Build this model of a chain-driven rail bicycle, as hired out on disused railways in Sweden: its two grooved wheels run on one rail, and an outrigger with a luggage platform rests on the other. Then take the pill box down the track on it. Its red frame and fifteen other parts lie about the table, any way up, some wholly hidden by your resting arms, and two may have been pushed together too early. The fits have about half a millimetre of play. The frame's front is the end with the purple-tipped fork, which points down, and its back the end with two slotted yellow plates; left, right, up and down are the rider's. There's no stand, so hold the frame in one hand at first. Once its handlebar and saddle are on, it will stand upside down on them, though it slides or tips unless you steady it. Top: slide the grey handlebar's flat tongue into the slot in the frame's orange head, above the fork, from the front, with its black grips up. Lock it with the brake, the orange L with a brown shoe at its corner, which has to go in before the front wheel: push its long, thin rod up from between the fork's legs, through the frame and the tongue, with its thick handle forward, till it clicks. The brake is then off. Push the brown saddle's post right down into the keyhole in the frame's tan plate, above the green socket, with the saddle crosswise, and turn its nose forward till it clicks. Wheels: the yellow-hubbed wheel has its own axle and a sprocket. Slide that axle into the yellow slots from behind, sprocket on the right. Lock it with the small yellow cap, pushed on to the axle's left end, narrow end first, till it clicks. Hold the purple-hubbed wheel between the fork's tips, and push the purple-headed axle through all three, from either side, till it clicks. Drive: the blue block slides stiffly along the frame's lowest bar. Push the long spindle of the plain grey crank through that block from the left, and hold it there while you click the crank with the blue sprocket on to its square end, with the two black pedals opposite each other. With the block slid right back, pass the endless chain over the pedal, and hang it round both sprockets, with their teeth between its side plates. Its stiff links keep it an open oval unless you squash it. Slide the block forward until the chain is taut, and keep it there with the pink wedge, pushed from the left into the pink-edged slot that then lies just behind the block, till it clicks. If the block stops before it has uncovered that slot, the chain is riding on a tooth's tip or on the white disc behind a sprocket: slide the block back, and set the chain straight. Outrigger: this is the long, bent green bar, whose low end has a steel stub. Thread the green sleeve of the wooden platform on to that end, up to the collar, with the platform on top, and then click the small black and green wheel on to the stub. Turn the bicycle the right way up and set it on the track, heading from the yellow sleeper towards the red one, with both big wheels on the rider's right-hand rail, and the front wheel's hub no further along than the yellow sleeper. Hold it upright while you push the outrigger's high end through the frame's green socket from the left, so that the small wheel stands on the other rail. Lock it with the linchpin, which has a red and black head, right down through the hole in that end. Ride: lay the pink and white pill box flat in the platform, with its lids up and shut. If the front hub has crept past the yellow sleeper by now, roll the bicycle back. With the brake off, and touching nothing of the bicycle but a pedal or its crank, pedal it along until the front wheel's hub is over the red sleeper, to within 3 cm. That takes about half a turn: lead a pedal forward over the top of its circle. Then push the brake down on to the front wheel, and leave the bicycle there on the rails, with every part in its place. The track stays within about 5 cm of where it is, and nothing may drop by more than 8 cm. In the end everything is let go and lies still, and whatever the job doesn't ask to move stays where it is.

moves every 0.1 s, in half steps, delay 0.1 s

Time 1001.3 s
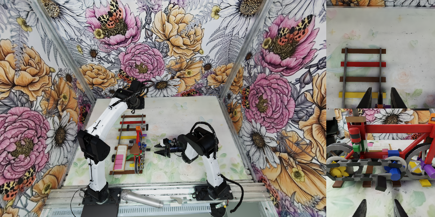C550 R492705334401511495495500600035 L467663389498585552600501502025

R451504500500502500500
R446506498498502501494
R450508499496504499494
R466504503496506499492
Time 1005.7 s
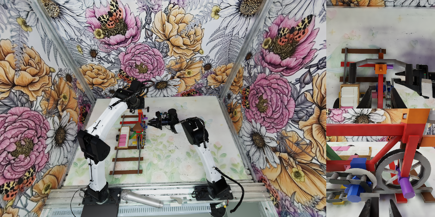C550 R479707385401510497497500600023 L467663389498585552600501502025

R501504502
R502504501
hold
hold
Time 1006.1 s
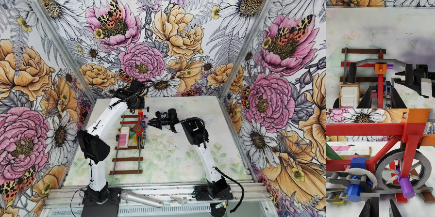C550 R479707385401510496496500600023 L467663389498585552600501502025

hold
hold
hold
hold
R500500500500500500512 L500512506
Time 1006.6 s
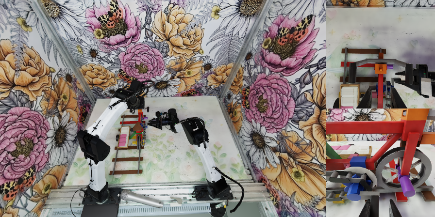C550 R480707385401510496496501600023 L467663389498585552600501502025

R502500499500500500512 L499524511
R500500500500500500507 L499544519501502502500
L500562525
R507500496 L500558523
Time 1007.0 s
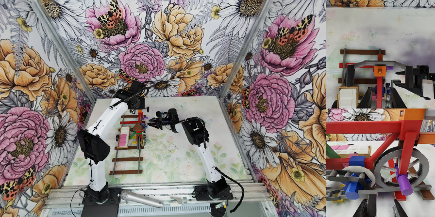C550 R480707385401510497497501600034 L468666390498585552600501502025

R516498498 L500544523
R537496499 L496528517
R557494496 L497518511
R566488493 L497514505
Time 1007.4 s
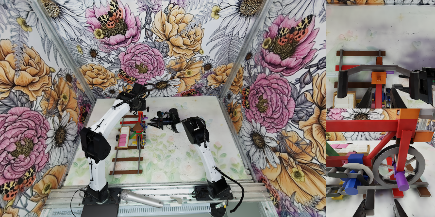C550 R483708386401511498498501600034 L468671393498585553600501502025

R566470493 L497516503
R549432498505494503500 L496518501
R533402500509492504500 L496514499
R514392498509492504500 L496510501
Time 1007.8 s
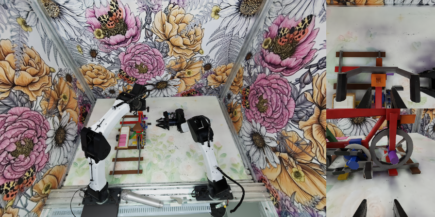C550 R494710388401512500500505600034 L468672393498585553600501502025

R503398497507492504500 L498504501
R497424495505494503500
R497446495505494503500
R498456492505494503500
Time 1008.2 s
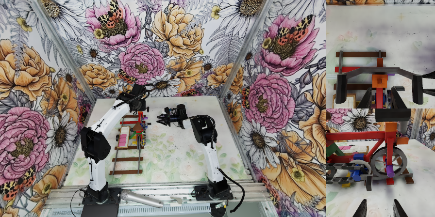C550 R495702389401512499499503600034 L467673393498585553600501501025

R498456494505494503500
R498454494507496504500
R497454495507496504500
R497456495507496504500
